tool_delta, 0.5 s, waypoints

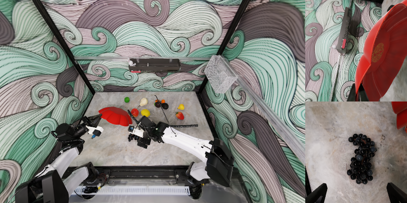R -71 664 260, -45 87 20, 24 -10 97, 93. L -329 558 354, 65 -2 76, 12 99 -8, 5. Camera 799, 0 76 65, 100 0 0

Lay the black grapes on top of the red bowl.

R477503524492491500501 L501513498499500512495
